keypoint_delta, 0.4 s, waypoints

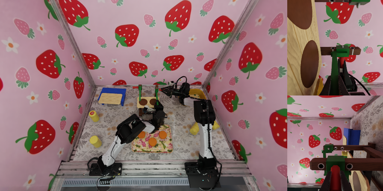R 153 722 662, -97 0 25, 0 100 0, 16. L 108 748 554, -1 -1 100, 0 -100 -1, 12. Camera 893, 0 77 64, 100 0 0

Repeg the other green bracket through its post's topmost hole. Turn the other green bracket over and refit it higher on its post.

R519500499501516500501484500 L500500500500512500500488500
